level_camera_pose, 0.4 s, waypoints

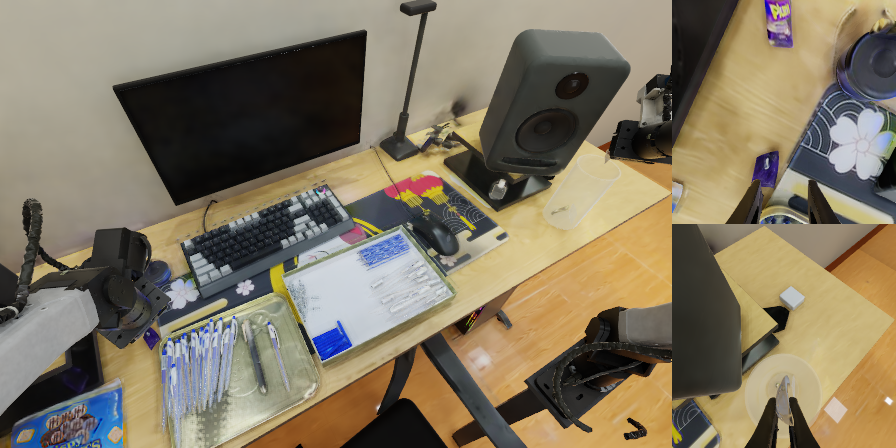R 556 416 540, 19 68 71, 97 -1 -25, 11. L -354 590 264, -28 92 27, 54 -8 84, 34. Camera 644, 0 77 64, 100 0 0
R639604385519568571597499475011 L411647316472592527554492584034

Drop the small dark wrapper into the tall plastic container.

R639604385519568571597499475006 L409654315467593518543498590034
